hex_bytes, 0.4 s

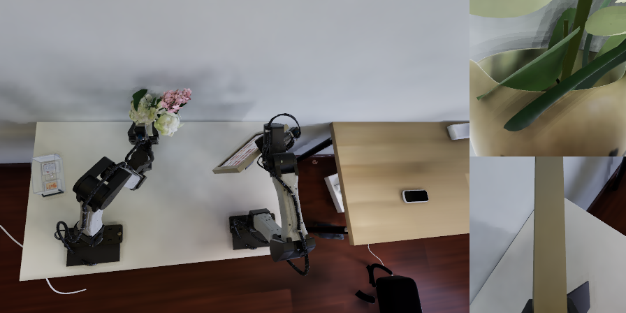R 308 918 307, 21 82 53, 63 30 -71, 19. L -156 1030 402, -7 -4 100, 100 -2 7, 62. Camera 1158, 19 95 25, 98 -19 0

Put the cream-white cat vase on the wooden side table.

6626E783A66A937AA0FFF8007FF7FD80D8007F941A
